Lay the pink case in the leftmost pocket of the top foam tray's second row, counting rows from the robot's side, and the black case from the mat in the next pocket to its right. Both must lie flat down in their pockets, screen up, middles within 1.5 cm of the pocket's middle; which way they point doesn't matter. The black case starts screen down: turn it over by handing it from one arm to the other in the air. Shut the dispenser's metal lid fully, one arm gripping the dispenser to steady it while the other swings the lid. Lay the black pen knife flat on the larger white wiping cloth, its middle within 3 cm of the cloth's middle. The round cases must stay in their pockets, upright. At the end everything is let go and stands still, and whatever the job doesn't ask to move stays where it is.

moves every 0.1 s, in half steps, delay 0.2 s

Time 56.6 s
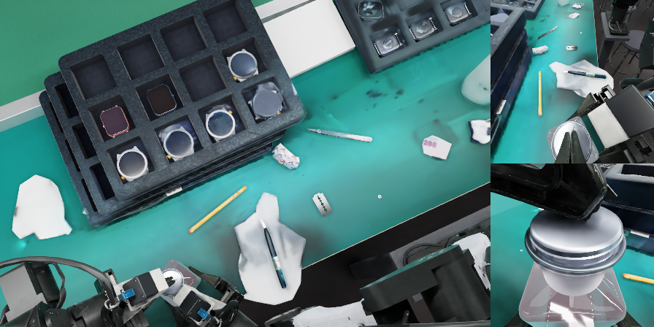C574 R473705255424528558560497580069 L474683256576550541547500412000

L474448508501490507500
R524492482 L458440522507484508500
R547484465 L452432532510478507500
R552482465 L461438532512482503500
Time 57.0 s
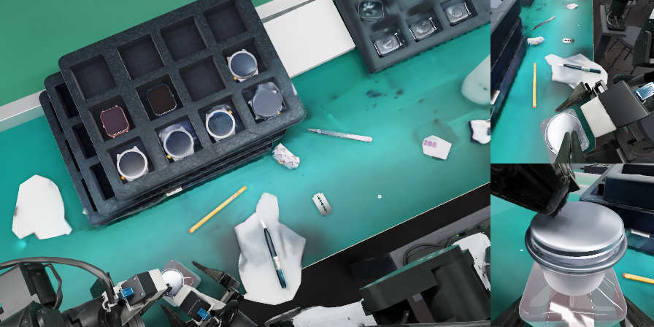C574 R474706255424529558560496580081 L470680254572558539551495414000

R561454456498500504500 L467440529511482501500
R562428456495500506500 L468442525509482500500
R567418456494500508500 L465438528509480500500
R562408463491498509500 L466436526509478500500
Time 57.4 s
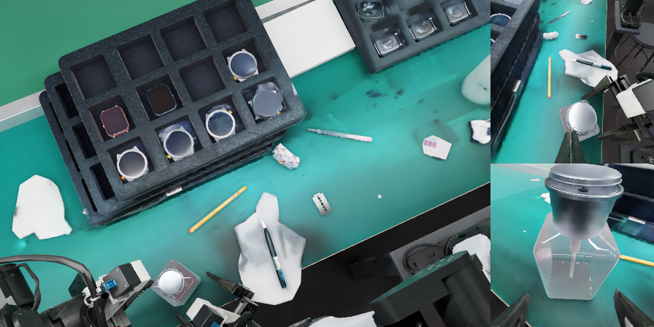C574 R483705248425533557557491581081 L464677256566562543558496418000

R559406473490496506500 L468434525509478500500
R555404482489496504500 L472436522509480500500
R537424487490498506500 L482442520512484499500
R525436498489494504500 L484446519512486499500
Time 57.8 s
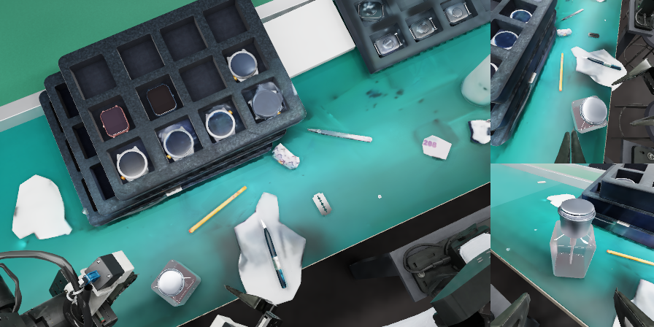C574 R491695244424536554555491583081 L460673257560564547564496423000

R517448510490490498500 L485446517512486499500
R517448517489486495500 L484444519513488500500
R514450522492486494500 L488446516514490498500
R514464522495488491500 L491450515514490498500
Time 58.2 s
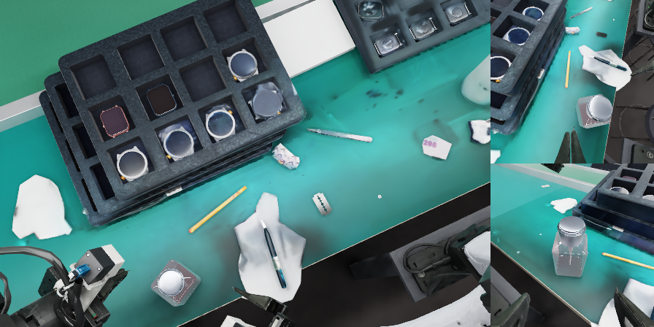C574 R493687244422538549552497585081 L457671258557566549568496427000

R513478515497490492500 L492452516514492498500
R512484512497490492500 L491450515514492498500
R512486517497490492500 L488448516514492498500
R515486520497490492500 L487448518514490498500
